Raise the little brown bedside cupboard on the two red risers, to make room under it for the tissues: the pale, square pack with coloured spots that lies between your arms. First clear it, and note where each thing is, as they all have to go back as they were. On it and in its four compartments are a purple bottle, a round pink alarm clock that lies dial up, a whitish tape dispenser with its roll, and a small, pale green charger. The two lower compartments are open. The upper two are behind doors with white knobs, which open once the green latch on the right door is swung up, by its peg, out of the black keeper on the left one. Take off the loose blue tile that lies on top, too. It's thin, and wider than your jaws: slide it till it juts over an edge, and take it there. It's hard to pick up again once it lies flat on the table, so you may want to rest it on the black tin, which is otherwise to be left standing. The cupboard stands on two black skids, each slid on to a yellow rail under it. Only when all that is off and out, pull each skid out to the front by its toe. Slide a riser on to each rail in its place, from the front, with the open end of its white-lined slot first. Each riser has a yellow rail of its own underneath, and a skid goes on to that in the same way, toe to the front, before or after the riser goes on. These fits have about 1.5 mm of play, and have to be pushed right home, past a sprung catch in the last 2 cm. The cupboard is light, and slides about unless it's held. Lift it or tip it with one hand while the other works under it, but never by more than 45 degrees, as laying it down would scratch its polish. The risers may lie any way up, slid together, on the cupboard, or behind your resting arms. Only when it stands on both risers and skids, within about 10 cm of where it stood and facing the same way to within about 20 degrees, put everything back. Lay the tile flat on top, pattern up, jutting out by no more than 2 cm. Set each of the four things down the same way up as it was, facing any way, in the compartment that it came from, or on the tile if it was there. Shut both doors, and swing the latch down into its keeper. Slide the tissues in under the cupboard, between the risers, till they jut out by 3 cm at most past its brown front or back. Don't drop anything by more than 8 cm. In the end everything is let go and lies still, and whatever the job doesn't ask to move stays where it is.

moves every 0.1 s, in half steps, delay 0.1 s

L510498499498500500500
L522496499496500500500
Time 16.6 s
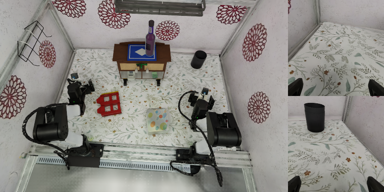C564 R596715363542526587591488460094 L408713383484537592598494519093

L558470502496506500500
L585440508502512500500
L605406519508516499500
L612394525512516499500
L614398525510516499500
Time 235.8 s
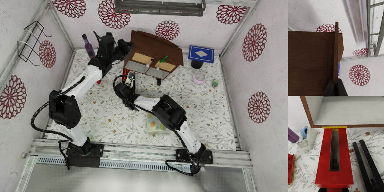C564 R474718389486538591590543496014 L488659409560526576540408499006

R502500494
R502498494
R502498496
R502498494
R502500496
R502500496
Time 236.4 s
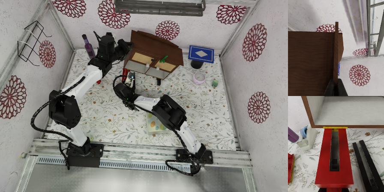C564 R474718389486538592591542497014 L488659409560526576540408499006

R504500498
R504500500
R504500500
R504500500
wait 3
R502498504
R503498508
R501498522
R500498534
R495498544
R497498552
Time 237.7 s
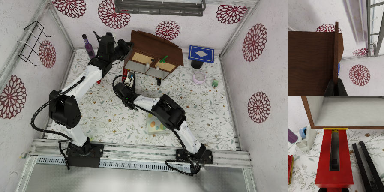C564 R474718390487537592591541496014 L488659409560526576540408499006

R498496554
R495496552
R497498538
R496498532498494502500
R496498528498494502500
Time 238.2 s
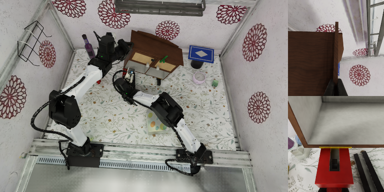C564 R474718398489537592592540495014 L488659409560526576540408499006

R494498534498494504500
R494498534498494504500
R494498528498494504500
R494498526498494504500
R494498526498494504500
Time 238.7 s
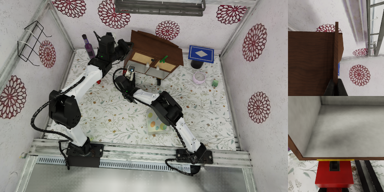C564 R474718401489537592592540495014 L488659409560526576540408499006

R494498526498494504500
R494498526498494504500
R494498524498494504500
R493498522498494504500
R493498520498492504500
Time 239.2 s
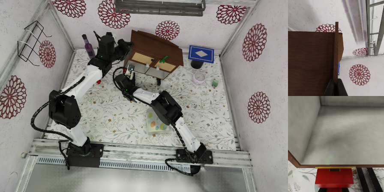C564 R474718403490537592592539494014 L488659409560526576541409499006

R495500518498492504500
R495498518498492504500
R493498516498494506500
R495498512500494504500
R494500506
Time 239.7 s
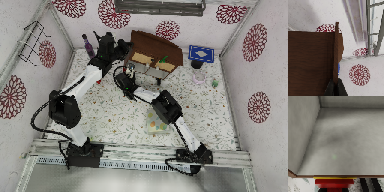C564 R474718405489538592592540495014 L488659409560526576540409499006

R494500506
R494500506500496504531
R496500506500496504531
R496504502500498502518
R502510498
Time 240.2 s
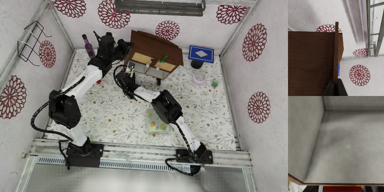C564 R473716406486537592591542497044 L488659409560526576540409499006

R497516490496500496500
R495518486496498494500
R499514480496498494500
R504508476496500494500
R513498453496502494500
R518482433496502494500
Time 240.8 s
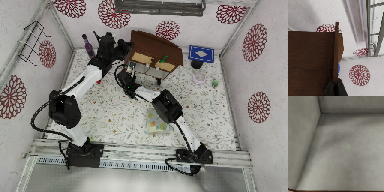C564 R475718407487537592591542496044 L488659409560526576540409499006

R524470402495502488500
R525452388497504484500
R530468374492502474500
R537500367488502465500
R549534385481500453500
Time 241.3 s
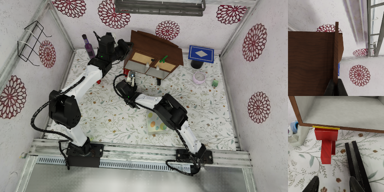C564 R478720387490545589596529497044 L488660409560526576540408500006

R558552404478500445500
R552538440483500455500
R546520465490500465500
R535500482495502478500
R525490488499504486500
